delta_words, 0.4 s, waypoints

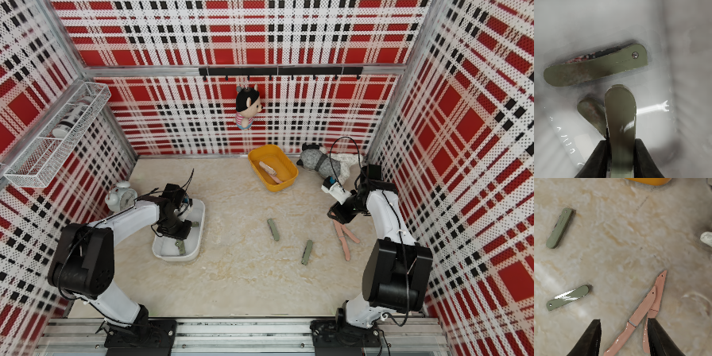R 233 745 467, -35 87 34, 71 1 70, 42. L -317 849 428, 2 99 12, 97 1 -26, 21. Camera 902, 0 77 64, 100 0 0

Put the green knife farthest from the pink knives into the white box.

R left 1 tipaway 0 open 1 L right 4 down 12 away 8 tipaway 2 cw 1 tipright 1 close 14
